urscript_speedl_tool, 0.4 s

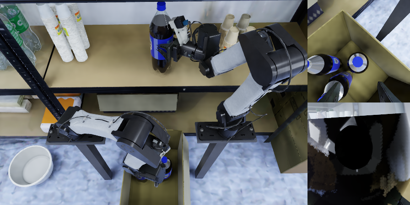R 26 560 635, -84 11 54, 54 2 84, 77. L 7 953 303, 44 80 40, 67 -1 -74, 59. Camera 1331, -1 84 54, 100 1 0

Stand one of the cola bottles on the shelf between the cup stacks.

speedl(in_tool([-0.001, 0.001, 0.001, 0.00, 0.00, 0.00]), a=5) # right
rq_move(154) # right
speedl(in_tool([-0.002, -0.001, 0.002, -0.01, -0.01, 0.01]), a=5) # left
rq_move(88) # left
